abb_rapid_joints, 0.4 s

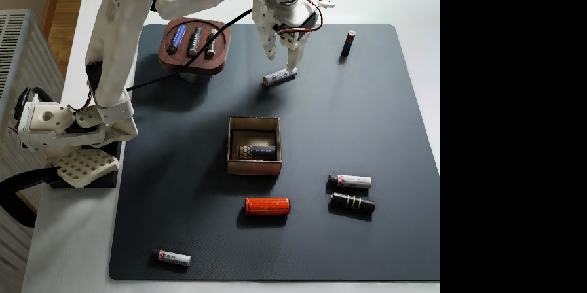R joints -22 29 -29 91 -60, 231 90 73, 2 2 -100, -76 65 0, 22. Camera 150 -281 476, 0 52 -85, 100 -1 0
MoveAbsJ [-22.4,28.6,-28.8,90.8,-59.9], vmax, fine, tool0;
g_MoveTo 21.8;

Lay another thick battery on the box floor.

MoveAbsJ [-26.6,43.5,-41.9,88.5,-89.4], vmax, fine, tool0;
g_MoveTo 23.4;
